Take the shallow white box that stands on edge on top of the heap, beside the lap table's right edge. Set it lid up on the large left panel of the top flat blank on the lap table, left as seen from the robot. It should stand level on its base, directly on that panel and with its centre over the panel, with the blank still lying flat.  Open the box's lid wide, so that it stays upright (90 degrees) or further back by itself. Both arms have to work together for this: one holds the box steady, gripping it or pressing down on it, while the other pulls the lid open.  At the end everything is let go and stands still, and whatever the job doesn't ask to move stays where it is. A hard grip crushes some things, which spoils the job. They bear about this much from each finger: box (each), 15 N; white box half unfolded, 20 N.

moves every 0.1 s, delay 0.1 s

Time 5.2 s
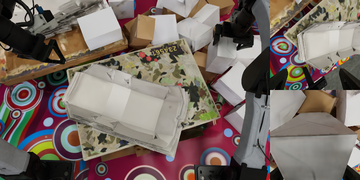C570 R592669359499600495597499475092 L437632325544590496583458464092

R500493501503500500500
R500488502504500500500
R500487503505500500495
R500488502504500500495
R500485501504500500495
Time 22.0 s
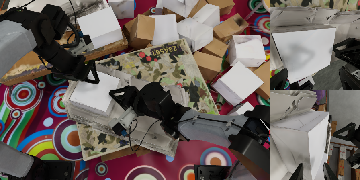C570 R481653303416539539466408518035 L461643312542589482584454470092

R500500500500500500495
R500500500500500500495
R500500500500500500495
R500500500500500500495
R500500500500500500495
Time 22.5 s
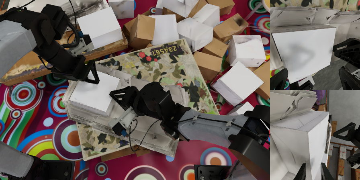C570 R481653303416539539466408518025 L461643312542589482584454470092

R500500500500500500495
R500500500500500500495
R500500500500500500495
R500500500500500500495
hold
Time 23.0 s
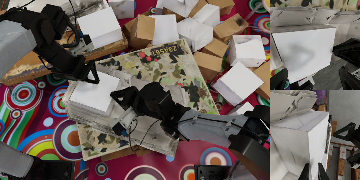C570 R481653303416539539466408518016 L461643312542589482584454470092

hold
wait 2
R498503503500499500500 L502506501
R497507507500498500500 L505511502500499501500
R496509507 L505514500
R494512505500497500500 L504515499498498501500
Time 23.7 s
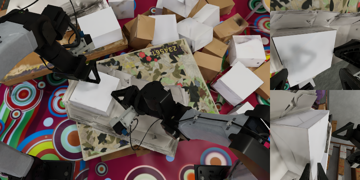C570 R481654304417539539466408518014 L462644313543589484584454469092

R493512502501497500500 L502515499497498501500
R493511502501497500500 L500514499497499501500
R494509502 L500514499497499501500
R495508501 L500515498
R495507501 L500512498497500501500
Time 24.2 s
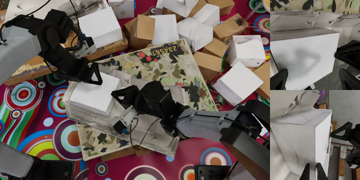C570 R481656305416538539467408518014 L463648313543589485584454470092

R495507501 L500510498497500501500
R495507501 L500508498497500501500
R495507501 L500508498497500501500
R496507501 L497508499497500501500
R498506500 L495508500497500501500
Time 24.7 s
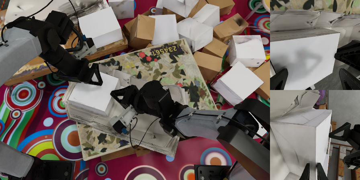C570 R480656305415537538467407517014 L463649313543589485584454471092

R500506499 L493508501497500501500
R501506499 L492508501497500501500
R501506499 L490508502497500501500
R501505499 L489508502497501501500
R501505499 L489509502497501501500
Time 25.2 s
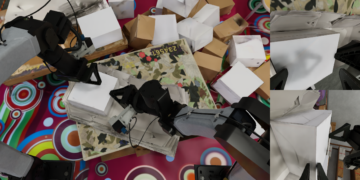C570 R479656305415537537467407516014 L461649314543589486584454471092

R502505499 L490508502497501501500
R502504499 L489508502497501501500
R502504499 L489508502497501501500
R502504499 L489508503497501502500
R502503499 L488508503497500502500
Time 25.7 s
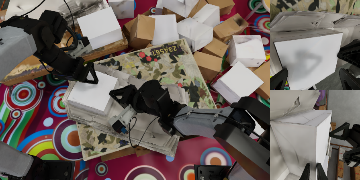C570 R479657305415537537467407516014 L459649315544589486584454470092

R502503499 L490508503497500502500
R502503499 L491508503497500502500
R502502499 L493508502497501502500
R502503499 L494507501497501502500
R502502499 L494506502497500502500
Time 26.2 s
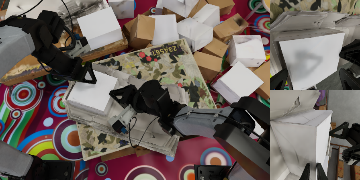C570 R479657305415537537467407516014 L458650315544589486583454470092

R502502499 L495506502497500502500
R502502499 L496504503
R501502499 L498501504
R501502499 L498499503
R502502499 L499498502
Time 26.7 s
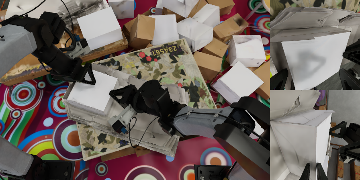C570 R479657305415537537467407516014 L456652315543589483584454472092

R502502499
R501502499
R501502499
R501502499
R501502499 L501505499500499498500
R502502499 L501510498499499497500
R502502499 L503513495498499496500
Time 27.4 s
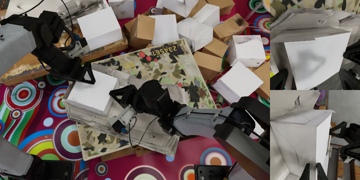C570 R479657305415537537467407516014 L456651316542589484584455471092

R501502499 L506515493497499496500
R501502499 L508515491497500496500
R501502499 L507512492497500497500
R501502499 L508511491496500497500
R501502499 L510512490496500497500
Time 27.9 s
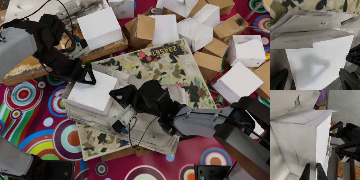C570 R479657305415537537467407516014 L456654316544588485584453471092

R501502499 L511513490496499497500
R501502499 L511513490496499497500
R501502499 L510510489496499498500
R501502499 L508508490496500498500
R501502499 L507507491496500498500
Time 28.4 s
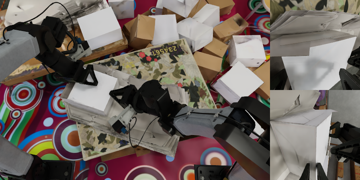C570 R479657305415537537467407516014 L458656316545588485583453472092

R501502499 L507506491496500498500
R501502499 L507506491496500498500
R501502499 L506506492497500498500
R501502499 L505505493497500498500
R501502499 L504502496
R501502499 L502501498
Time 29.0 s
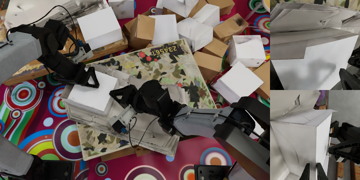C570 R479657305415537537467407516014 L459658314546587482583451473092

R501502499
R501502499
R501502499
R501502499
R501502499 L500494500
R501502499 L499488500
R501502499 L500481501
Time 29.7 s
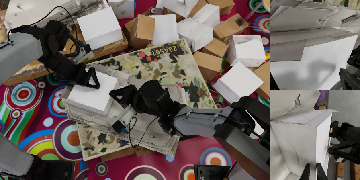C570 R479657305415537537467407516014 L459658313547587481583450474092

R501502499 L501474504
R501502499 L503466508504500499500
L504462507505500499500
L507458506506500498500
L510454505506500498500
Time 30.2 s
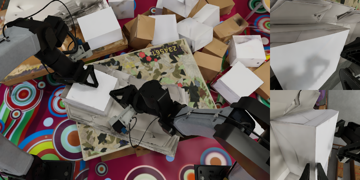C570 R479657305415537537467407516014 L459651312545586477583450477092

L514451503507500498500
R501502500 L518450502508500497500
R501502500 L520451500507500497500
R501502499 L522453498506500496500
R502496498 L517463499505500496500
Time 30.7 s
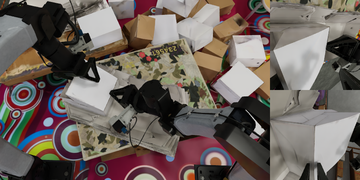C570 R479656306415536537467407516014 L463639312544587479584452475092

R503489498499499499500 L511473500505499496500
R512482494499500500500 L505480501505499496500
R518473491500500503500 L501483501505499497500
R508464487499505510500 L499484501505500498500
R493452488498510518500 L498485501505500498500
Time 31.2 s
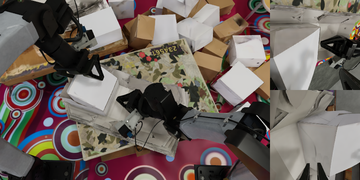C570 R486661301419546535460412524014 L466636311545587478583450476092

R485456485493514521500 L498486501505500498500
R483462482490516521500 L498487501505500498500
R483461485489519522500 L498487500505500499500
R482460487488520523500 L498487500505500499500
R478460488488521524500 L498487500505500499500
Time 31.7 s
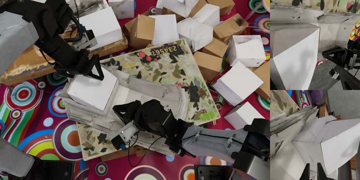C570 R482656291418539542477411539014 L466636311545586478583450476092

R474460489488521525500 L498487500505500499500
R467462489487522524495 L498487500504500499500
R460465492486522524495 L498489500504500499500
R457464496486523525495 L499493501
R460465500486523526495 L499496501
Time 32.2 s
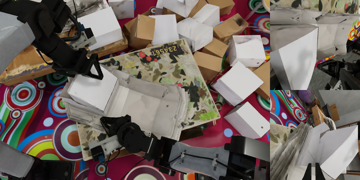C570 R469653281423533554505418557005 L466634311546587481583450474092

R465467506486523526500 L499498502
R467467510486522526500 L499499502
R469467513486521526500 L499499502
R469466512486520527500 L499499502
R469466511486520527500 L499498502
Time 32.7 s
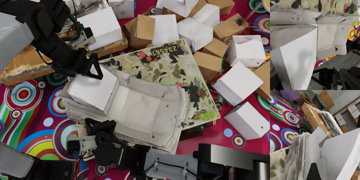C570 R460653283432531567531430564000 L466634311547587482583450474092

R468467510486519527500 L500499502
R468466510486519528500 L500500501
R468466509486519528500
R468466509486519528500
R468466508486519529500
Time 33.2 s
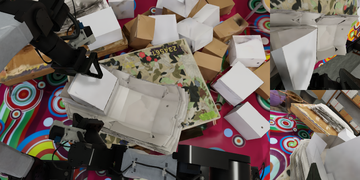C570 R450652287444533576557449564000 L466633312547587483582450473092

R469466510487519530500
R471467512487519530500
R478468509491514525500
R482469510492512524500
R484471512494511522500
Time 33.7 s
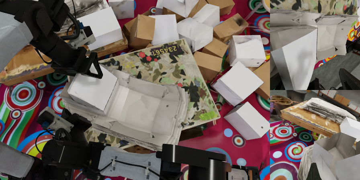C570 R442652291455537581577470556000 L466633312547587483582450473092

R484472514494510521500
R485473514495509519500
R488471513497508517500
R488470513498507516500
R488471512498507515500
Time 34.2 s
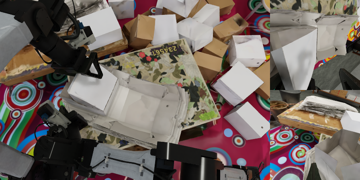C570 R440652293458538582584483551000 L466633312547587483582450473092

R487472513497507515500
R487473514497508516500
R489471512498506515500
R490471509500505513500
R491471507501503512500
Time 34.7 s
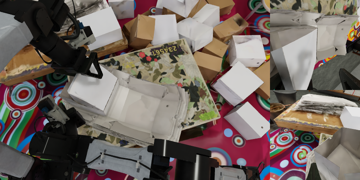C570 R439653296461541583588490546000 L466633312547587483582450473092

R490470506502503511500
R491471506502502510500
R491471506502502510500
R493475505502502509500
R496481503501502506500
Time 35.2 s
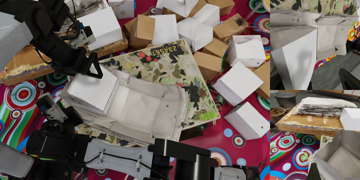C570 R437650296460538583589495545000 L466633312547587483582450473092

R498487502501501503500
R499491501
R500494500
R500495500
R500495500
R500495500
R500495500
R500495500
R500495500
R500495500
R500496500
R500496500
R500496500
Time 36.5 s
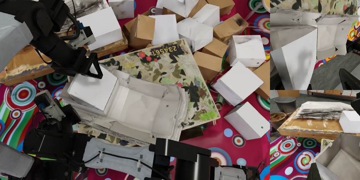C570 R436647297460536584590498543000 L466633312547587482583450473092

R500497500
hold
hold
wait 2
R503501508499501500500
R506501517499502500500
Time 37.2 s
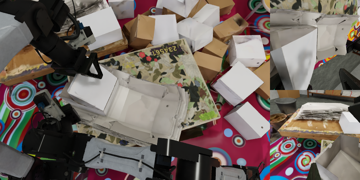C570 R436646298460536585590498543000 L466633312547587482583450473092

R508503520500504501500
R508505519500505501500
R505510509500505501500
R504515502500506501500
R504519499500506500500
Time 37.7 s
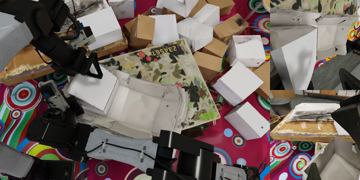C570 R440645304465535587592498538000 L466633312547587482583450473092

R505525499499506499500
R505530498499506498500
R505534498499505498500
R505537498499505498500
R505541497498505497500
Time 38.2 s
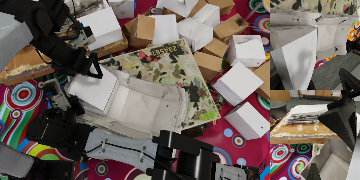C570 R442645306470534589595501532000 L466633312547587482583450473092

R506539496498505497500
R507535495498504496500
R508531494499504496500 L506493498
R508529493499504496500 L512487496500500501500
R509529492499504496500 L520480495
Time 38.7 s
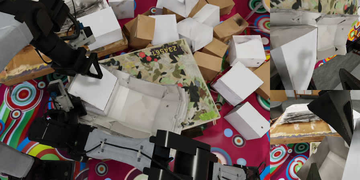C570 R444647306474534590596501527000 L466633311546587482583450474092

R509529492499504496500 L526473497503500502500
R509528491499503496500 L531472496503499502500
R510528491498503496500 L534474494503498502500
R509528491498502496500 L537480493502497503500
R507527491499502496500 L538484492501497503500
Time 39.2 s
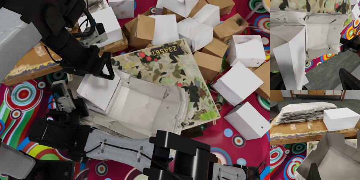C570 R446648306478534591597501523000 L478623307544588483583453470092

R505525491499501496500 L540490492500497504500
R504525491499500496500 L539496493499496504500
R504525491499500496500 L528500497499496504500
R504525491499500496500 L524502498499496504500
R502522493499500496500 L523503500501496503500
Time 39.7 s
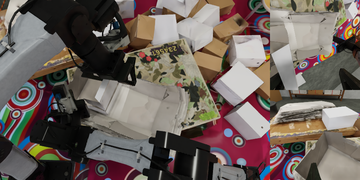C570 R447649305479534592598501522000 L490621302541590483585456470092

R501519496499500497500 L524503499501497502500
R501518498499500497500 L521503501501498501500
R501516499498499497500 L518502503
R500515499498498497500 L517502504502498501500
R499514499498498498500 L517502504
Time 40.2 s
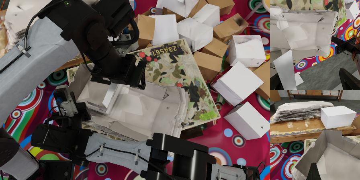C570 R448651304481533593598500520000 L496622299538591483587459472092

R499514499498498497500 L517502504
R500513499498498497500 L516502504
R499512499497498497500 L516502504
R499512499497498497500 L515502504
R499512499497498498500 L513501505
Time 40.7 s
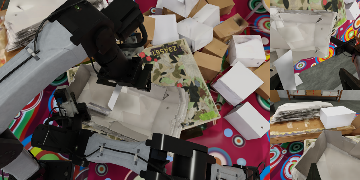C570 R448651304482532593598500519000 L500623298537591483587460472092

R498511499498498498500 L510501505
R499512499497498498500 L509500506
R499512499497498497500 L509500506
R499512499497497497500 L508500505
R498511499497497498500 L508500505
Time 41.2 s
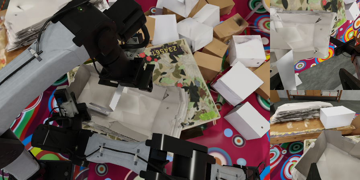C570 R448651304482532593598500519000 L501623298537591484587459473092

R499512499497497497500 L506500504
R499512499497497497500 L504500503
R499512499497497497500 L502500502
R499512499497497497500
R499512499497497497500
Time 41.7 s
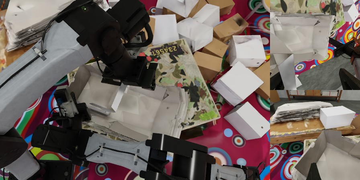C570 R448651304482532593598500519000 L502623300538591485587460472092

R499512499497497497500
R501513498497497497500 L498497501
R503513498497497497500 L496493501
R504514497497497497500 L494490501500500498500
R505514497496497497500 L491489501
R505514497496496497500 L490488500498501497500
R504513497495496498500 L489485501498501496500
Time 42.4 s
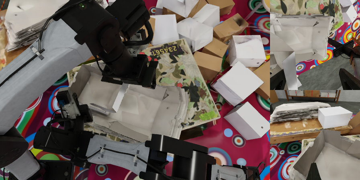C570 R450652304484531594598499517000 L502621300538591486587459472092

R503511497495495499500 L488484501498501495500
R504503498497497500500 L488482500499501495500
R506504498497497499500 L485481501500501494500
R507504498497497498500 L482479501501502493500
R507503498497498498500 L477476501503502492500
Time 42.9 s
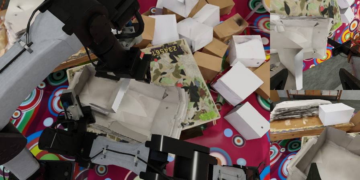C570 R451655303481532593598501520000 L498618303541590485586456474092

R507503498498498498500 L474473501505502491500
R506494499498498498500 L472472499506502491500
R505486499498499497500 L471477497505503492500
R504478500498499497500 L474483496504503493500
R501470501 L476487496503503494500
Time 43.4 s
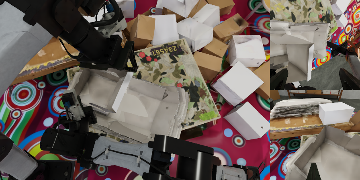C570 R452655302481534592598499521000 L490611307548587493583452471092

R498462501 L480488494502503495500
R497454502500499504500 L483489493502503495500
R495447494501499506507 L488491491500503496500
R495441487502500508507 L491493489499503497500
R493437477502500510540 L494495489499503497500
